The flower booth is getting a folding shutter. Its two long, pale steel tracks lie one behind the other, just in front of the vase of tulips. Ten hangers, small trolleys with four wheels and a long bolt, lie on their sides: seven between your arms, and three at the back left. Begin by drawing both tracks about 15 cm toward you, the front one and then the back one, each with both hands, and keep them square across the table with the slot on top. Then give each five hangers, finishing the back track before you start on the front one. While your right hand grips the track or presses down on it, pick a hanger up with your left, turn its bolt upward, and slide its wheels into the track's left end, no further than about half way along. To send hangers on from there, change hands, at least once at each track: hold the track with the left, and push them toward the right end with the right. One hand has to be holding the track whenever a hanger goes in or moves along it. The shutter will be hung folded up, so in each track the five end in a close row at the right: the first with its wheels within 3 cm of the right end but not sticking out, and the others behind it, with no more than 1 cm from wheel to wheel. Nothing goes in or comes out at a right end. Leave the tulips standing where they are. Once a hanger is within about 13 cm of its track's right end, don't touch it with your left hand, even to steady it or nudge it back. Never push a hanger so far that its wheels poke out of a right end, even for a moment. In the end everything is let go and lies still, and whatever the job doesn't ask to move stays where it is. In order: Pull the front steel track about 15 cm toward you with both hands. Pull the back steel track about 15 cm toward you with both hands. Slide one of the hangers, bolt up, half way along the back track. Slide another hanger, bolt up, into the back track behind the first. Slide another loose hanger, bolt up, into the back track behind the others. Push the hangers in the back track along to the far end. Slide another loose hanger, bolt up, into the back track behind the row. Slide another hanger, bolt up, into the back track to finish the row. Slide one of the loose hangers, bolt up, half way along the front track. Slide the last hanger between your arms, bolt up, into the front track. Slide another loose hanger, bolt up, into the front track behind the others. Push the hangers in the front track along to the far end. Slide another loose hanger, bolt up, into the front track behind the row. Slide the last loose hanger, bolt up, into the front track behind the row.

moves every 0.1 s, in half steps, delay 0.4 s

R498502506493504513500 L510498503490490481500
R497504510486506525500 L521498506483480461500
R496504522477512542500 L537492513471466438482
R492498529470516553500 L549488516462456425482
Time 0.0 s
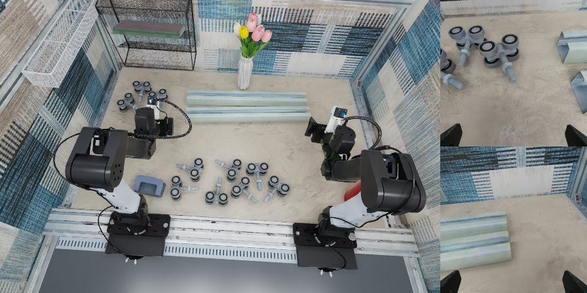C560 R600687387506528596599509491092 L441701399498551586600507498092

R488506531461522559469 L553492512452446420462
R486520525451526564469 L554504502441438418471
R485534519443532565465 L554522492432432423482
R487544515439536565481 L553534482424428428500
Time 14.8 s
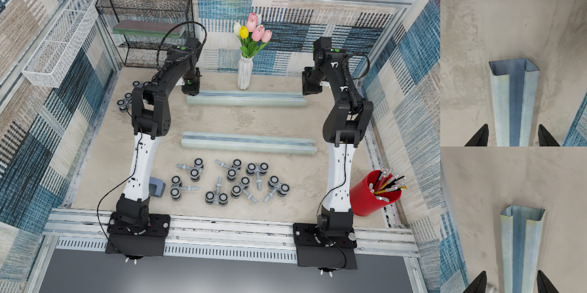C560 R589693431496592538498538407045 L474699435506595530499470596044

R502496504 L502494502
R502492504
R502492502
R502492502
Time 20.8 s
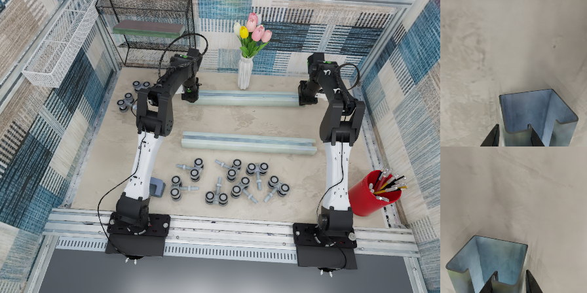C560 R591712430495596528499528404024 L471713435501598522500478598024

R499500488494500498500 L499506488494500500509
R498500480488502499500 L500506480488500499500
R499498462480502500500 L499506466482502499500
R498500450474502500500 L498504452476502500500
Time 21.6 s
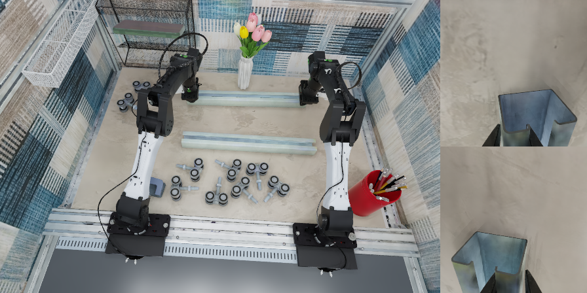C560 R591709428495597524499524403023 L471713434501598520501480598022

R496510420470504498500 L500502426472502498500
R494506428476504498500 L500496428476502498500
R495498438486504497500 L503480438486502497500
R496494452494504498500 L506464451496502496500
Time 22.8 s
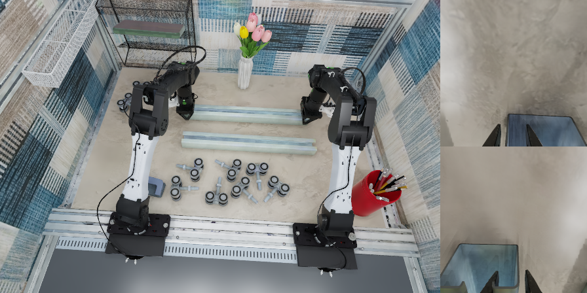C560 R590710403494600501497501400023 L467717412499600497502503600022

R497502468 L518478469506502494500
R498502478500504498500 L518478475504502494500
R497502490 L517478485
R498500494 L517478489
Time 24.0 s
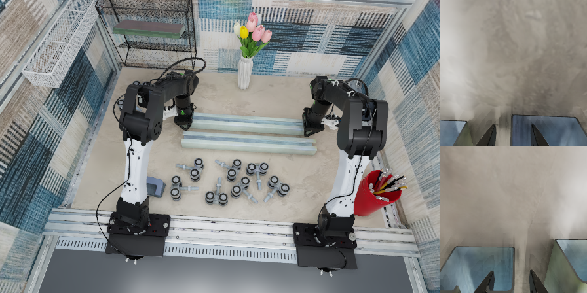C560 R590711391494600502495501400031 L466717401499600497504503600031

hold
hold
hold
hold
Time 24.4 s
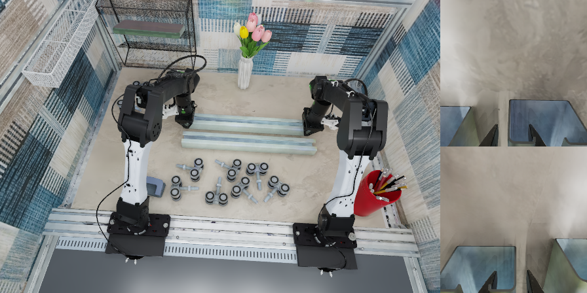C560 R590711391495600502494502400025 L468714401501600499505501600026

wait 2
R500502500498500500484
R500500500498500500484
R500502498498500500491
R500500500498500500492
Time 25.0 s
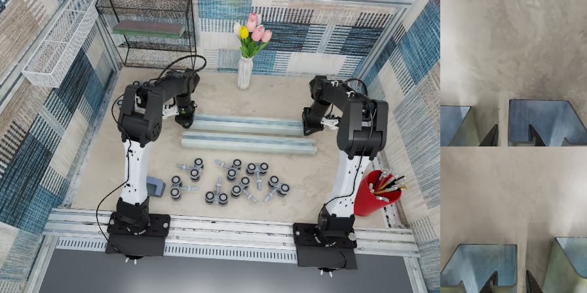C560 R590711391496600503494502400024 L468714401501600499504501600026

R500502500498500500492
R500504500
R500508502
R500510502 L500486504502500500500
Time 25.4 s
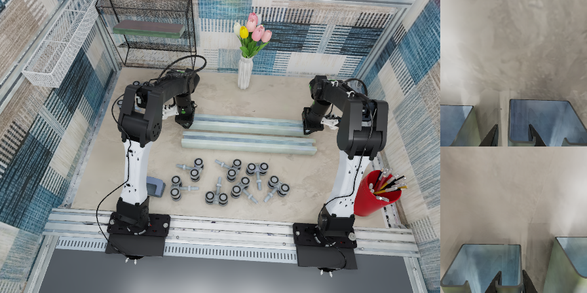C560 R590711391496600503494503400017 L468714400501600498504502600026

R500512500 L500474506504500498500
R500512500 L501446510508500497500
R500512500 L501422514514500495500
R500512500 L502414506513502493500
R500512500 L504420496513504491500
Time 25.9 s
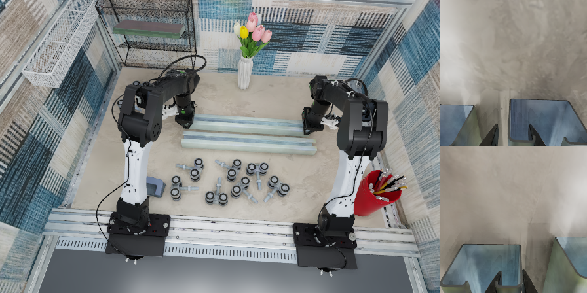C560 R590711391496600503494502400017 L468714400501600498504502600026

R500512500 L505448463505510484512
R500512500 L509472435500516478512
R500512500 L508492401494522472519
R500512500 L511500391494526468513
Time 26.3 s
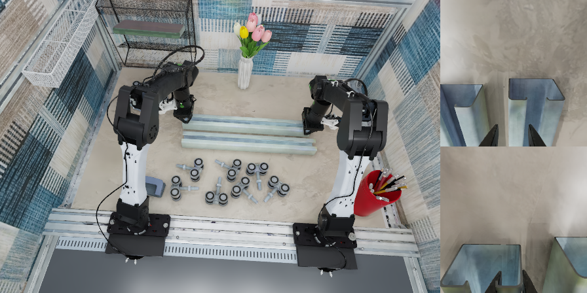C560 R590711391496600503494502400017 L468703400503600502504498600026

R500512500 L514500393497526464507
R500510500 L518498394499526462500
R500510500 L518500398501524462500
R500510500 L518502402501524462500
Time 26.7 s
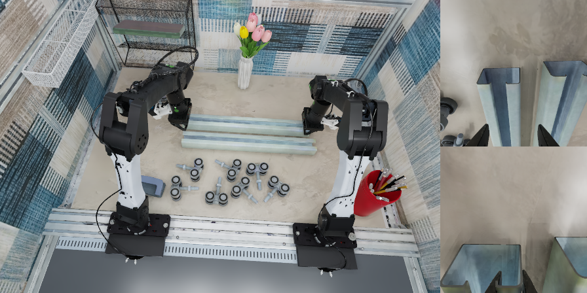C560 R590711391496600503494502400017 L468696385512599497510502599046

R500510500 L514512429503520468500
R500510500 L512522453506514473500
R500510500 L509528485509508483500
R500510500 L504528506509504489500
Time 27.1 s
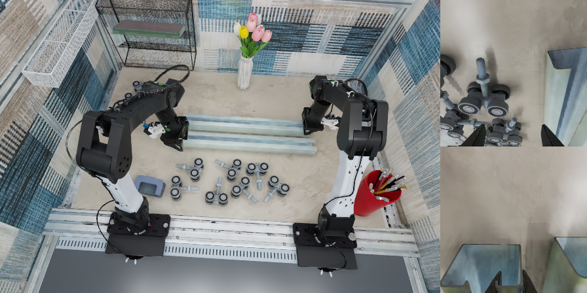C560 R590711391496600503494502400017 L469695363527596488522506597049

R500510500 L506520520510502493500
R500510500 L504516524510502493500
R500510500 L502514522510502495500
R500510500 L502514520508502495500
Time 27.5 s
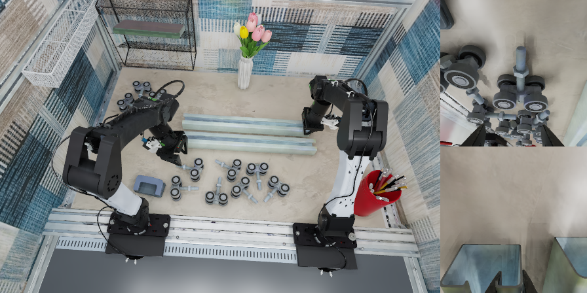C560 R590711391496600503494502400017 L469697351535592483528507596049

R500510500 L502514520508500495500
R500510500 L502514520508500495500
R500510500 L501512516506500498500
R500510500 L503510512
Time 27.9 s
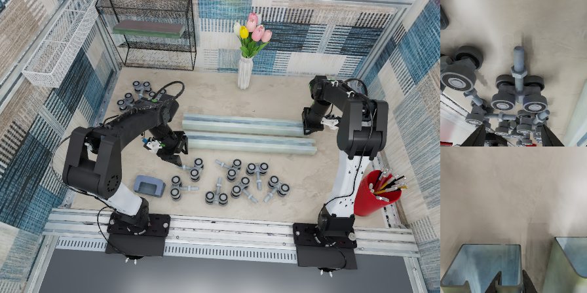C560 R590711391496600503494502400017 L470697352536592484529505596049

R500510500 L503508508
R500510500 L500506502
R500510500
R500510500
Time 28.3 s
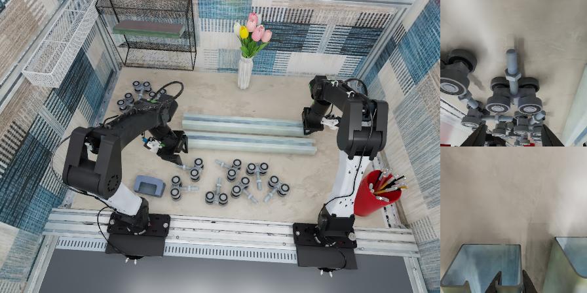C560 R590711391496600503494502400017 L470698353537592487529502596049

R500510500
R500510500 L490516503502498500493
R500510500 L482530505504498498493
R500510500 L475550508504496500486
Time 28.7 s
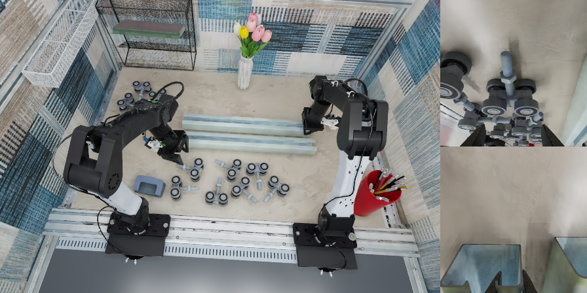C560 R590711391496600503494502400017 L470699354538592488529501596049

R500510500 L471560510506496500490
R500510500 L479562514506496500492
R500510500 L487560515508498499500
R500510500 L497544514506500500500
R500510500 L499532508504500500500
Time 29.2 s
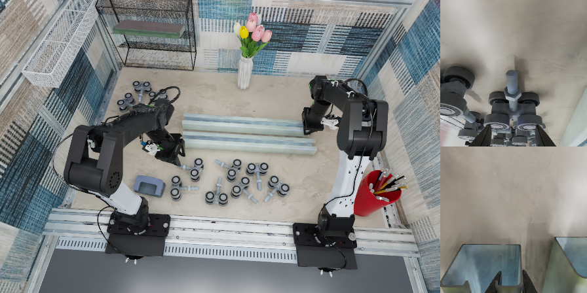C560 R590711391496600503494502400017 L467704354538592488527502596036

R500510500 L501516508
R500510500 L500506506
R500510500 L500502506
R500510500 L500500504
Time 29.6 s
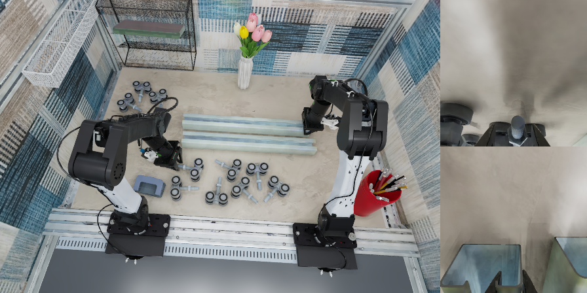C560 R590711391496600503494502400017 L464714353538592487525503597032

R500510500
R500510500
R500510500
R500510500
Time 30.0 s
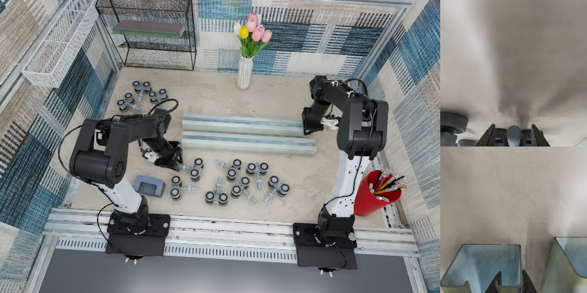C560 R590711391496600503494502400017 L464715354538592489525501597032

R500510500 L500500500500500500469
R500510500 L500500500500500500469
R500510500 L500500500500500500489
R500510500 L500500500500500500490
R500510500 L500500500500500500490
R500510500 L500500500500500500490
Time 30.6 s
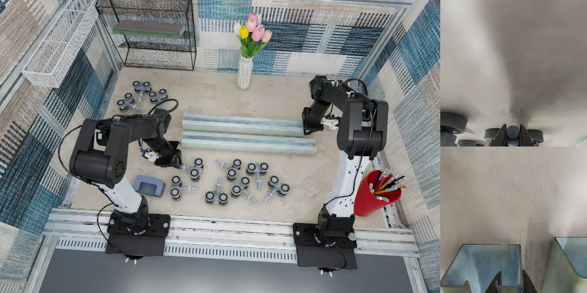C560 R590711391496600503494502400017 L464715354538592489525501597012

R500510500 L498478502
R500510500 L498454502502502500490
R500510500 L493420519518516501490
R500510500 L491386535534530497490
R500510500 L483366568562550497490
R500510500 L477362586580564500490
R500510500 L466372601595576511490
R500510500 L459376612606582518490
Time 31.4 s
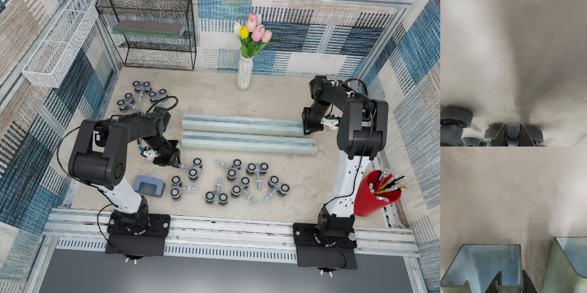C560 R590711391496600503494502400017 L463711355536593490528500596011

R500510500 L452382630617584531490
R500510500 L448380651628584540490
R500510500 L452392656630576548490
R500510500 L454402654628568552490
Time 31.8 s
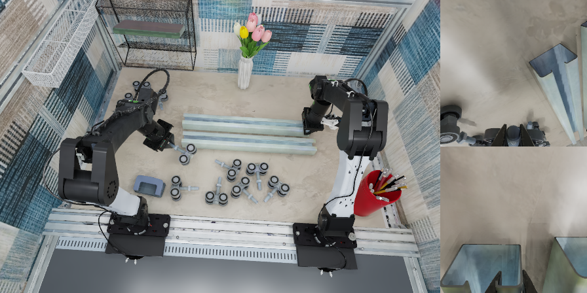C560 R590711391496600503494502400017 L458694366535593514553468579011

R500510500 L469422639618556553490
R500510500 L478430630613546553490
R500510500 L494436627607538554490
R500510500 L500440624604530552490
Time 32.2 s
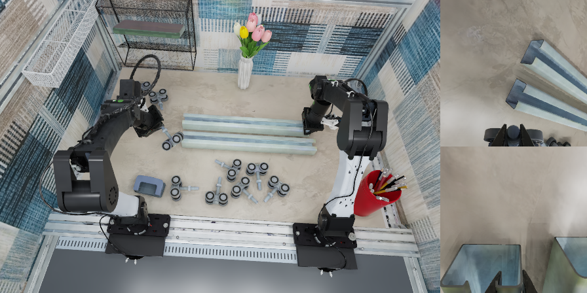C560 R590711391496600503494502400017 L448687382531584544581453534011

R500510500 L509442618598522550490
R500510500 L519434613596520547490
R500510500 L523430594579516534490
R500510500 L518438571560510521490
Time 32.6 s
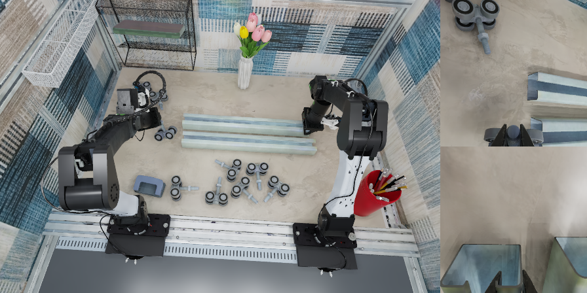C560 R590711391496600503494502400017 L444691393526571565594467499011

R500510500 L508438550545504513490
R500510500 L505438538537500507490
R500510500 L503438534533500505490
R500510500 L503438532530500504490
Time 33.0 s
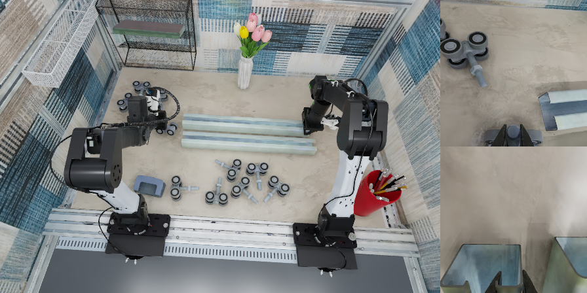C560 R590711391496600503494502400017 L447697402523558578597487481011

R500510500 L503438532530500504490
R500510500 L503438532530500504490
R500510500 L504438532528500502490
R500510500 L504440530528500500490
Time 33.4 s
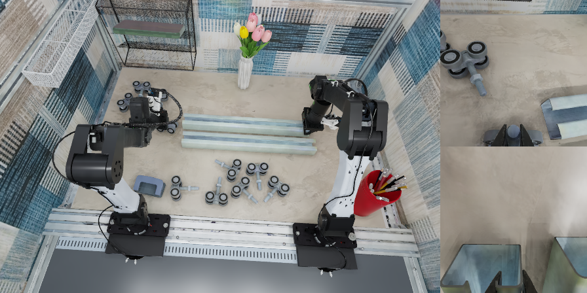C560 R590711391496600503494502400017 L447698403523555580597491479011

R500510500 L504444528526502500490
R500510500 L502450524522500498490
R500510500 L502458520518500499490
R500510500 L501466516514500499490
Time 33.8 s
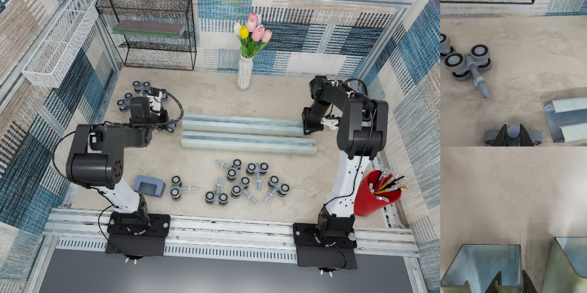C560 R590711391496600503494502400017 L447697404521553582598493480011

R500510500 L501474512510500499490
R500510500 L501480508506500500490
R500510500 L500486506
R500510500 L500488504
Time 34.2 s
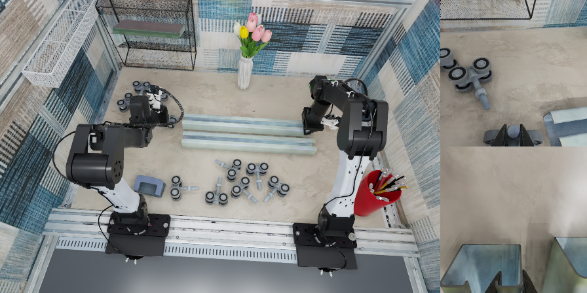C560 R590711391496600503494502400017 L447693406521548585598495479011

R500510500 L500490502
R500510500 L500494500
R500510500
R500510500
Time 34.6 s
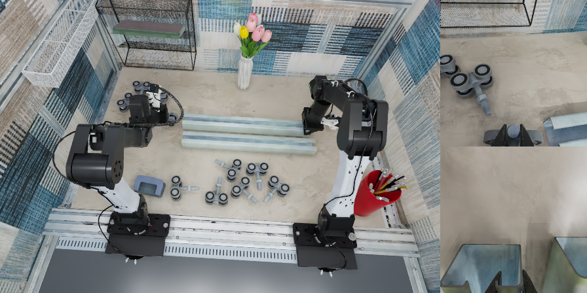C560 R590711391496600503494502400017 L447691407521545587598495479011

R500510500
R500510500
R500510500
R500510500
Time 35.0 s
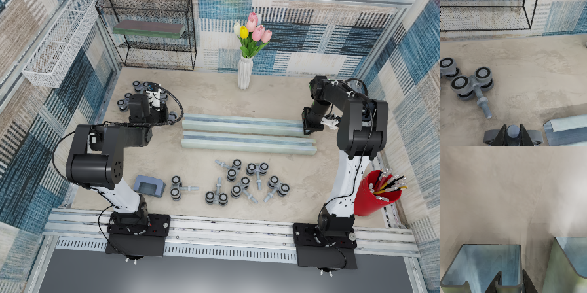C560 R590711391496600503494502400017 L447690408521545587598495479011

R500510500 L502508502504500498490
R500510500 L504512506508500495490
R500510500 L506524506510502493490
R500510500 L508542503508502493490
R500510500 L510564495501502492490
R500510500 L511570491501502492490
R500510500 L519560488499502492490
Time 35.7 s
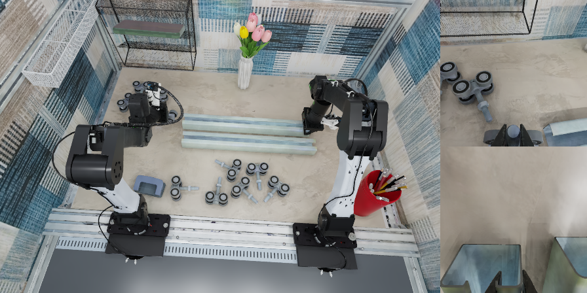C560 R590711391496600503494502400017 L448689409521541589598496479011

R500510500 L525546488500502494490
R500510500 L531530490
R500510500 L533524489498498496490
R500510500 L529526490496496498490
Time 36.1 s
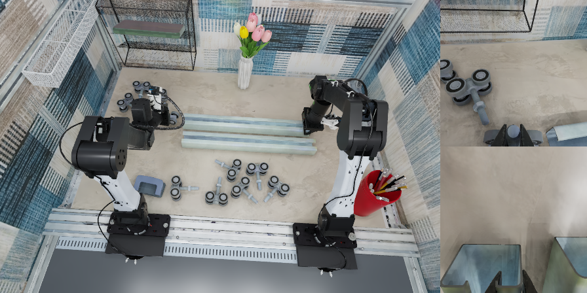C560 R590711391496600503494502400017 L448695410522539589598494479011

R500510500 L525532490494494498490
R500510500 L522530498494494496490
R500510500 L519528507494494496490
R500510500 L507522508496482496490
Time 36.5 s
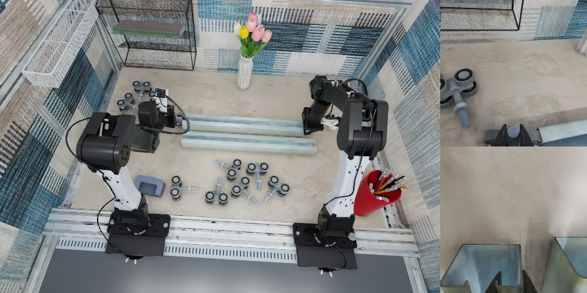C560 R590711390496600503494502400017 L454696409525537589597493476011

R500510500 L498520506498472498490
R500510500 L500518500498464498490
R500510500 L502518496498460498490
R500510500 L508518495498466498490
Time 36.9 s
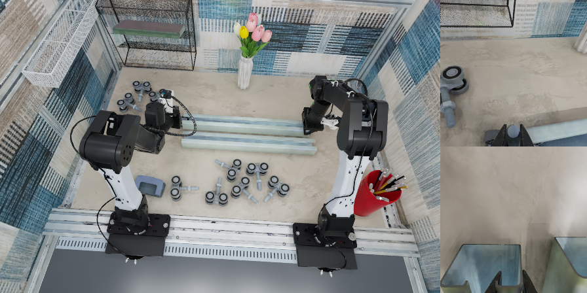C560 R590711390496600503494502400017 L459698409524538589597493477011

R500510500 L510520495498472500490
R500510500 L514522497496480500490
R500510500 L520522498496486500490
R500510500 L528520496496492500490
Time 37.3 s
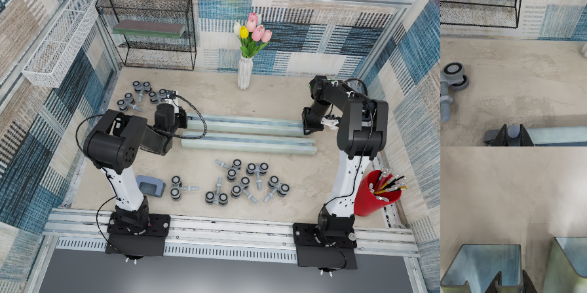C560 R590711391496600503493502400017 L463697409513538592599492489011

R500510500 L534516493496496500490
R500510500 L534512493496498500490
R500510500 L534510493496500500490
R500510500 L518510497
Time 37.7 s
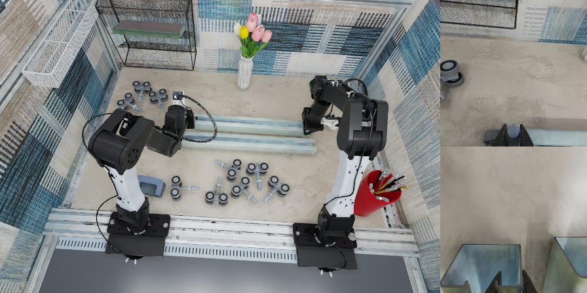C560 R590711391496600503493502400017 L468697408508537592600493494011

R500510500 L508510497
R500510500 L504510500
R500510500 L504510500
R500510500 L504510500
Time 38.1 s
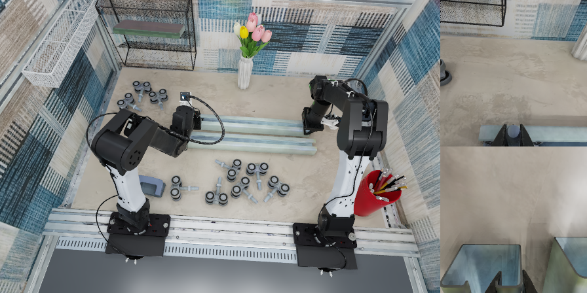C560 R590711390496600503494502400017 L474697407509539592600494493011

R500510500 L504510500
R500510500 L504510500
R500510500 L502508500
R500510500 L496508500
R500510500 L492508501
R500510500 L492508501
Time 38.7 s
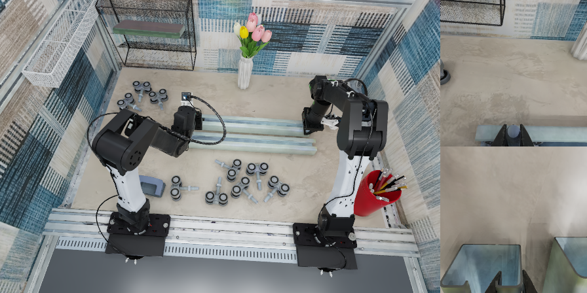C560 R590711390496600502494502400017 L475697407509539592600493493011

R500510500 L492508499
R500510500 L492508499
R500510500 L492508499
R500510500 L494508498
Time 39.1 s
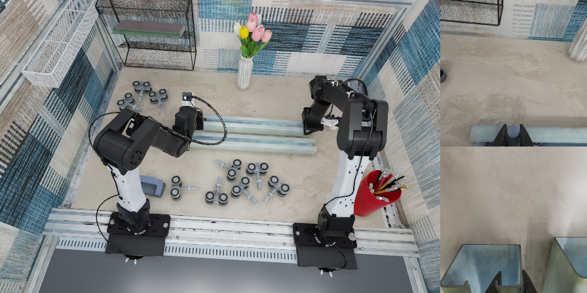C560 R590711390496600502494502400017 L476697407510538592599492493011

R500510500 L496508496
R500510500 L498506496
R500510500 L498506496
R500510500 L496506496
R500510500 L498506496
R500510500 L498506496
R500510500 L498506496
R500510500 L498506496
R500510500 L498506496
R500510500 L498506496
R500510500 L520502496498500500490
R500510500 L540498495500500496490
R500510500 L570496497
R500510500 L600494498500500494490
R500510500 L618494499499500492490
R500510500 L618494497499498492490
R500510500 L610494497499496492490
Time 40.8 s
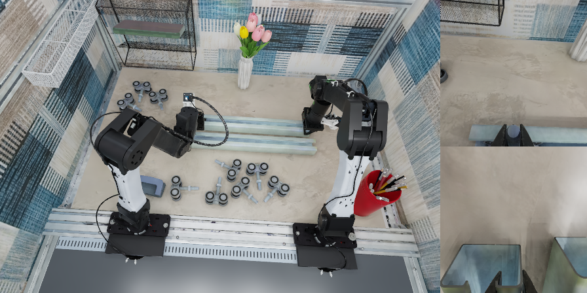C560 R590711390496600502494502400017 L478698406508538592600493494011

R500510500 L604494500500494494490
R500510500 L606494498500494494490
R500510500 L608494498500494494490
R500510500 L602496496500494494490
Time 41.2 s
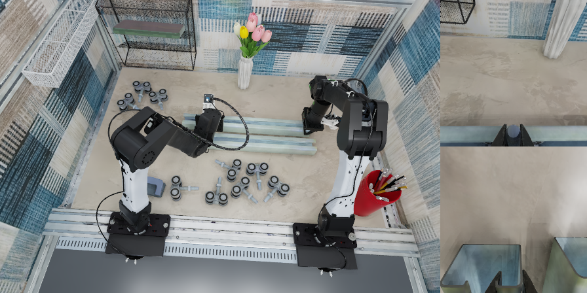C560 R590711390496600502494502400017 L497698405511538592599493491011

R500510500 L594496497498494496490
R500510500 L566498499498494498490
R500510500 L542502501498492500490
R500510500 L514502503498492502490
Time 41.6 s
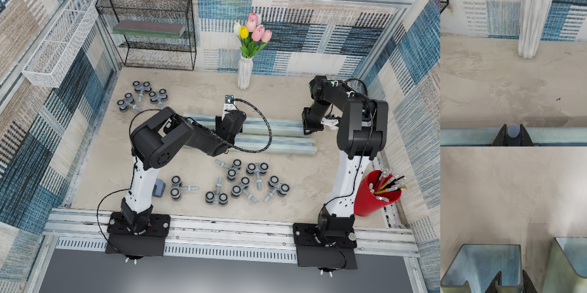C560 R590711390496600502494502400017 L515697405512538592599492490011

R500510500 L504502504498492502490
R500510500 L502502502498494502490
R500510500
R500510500
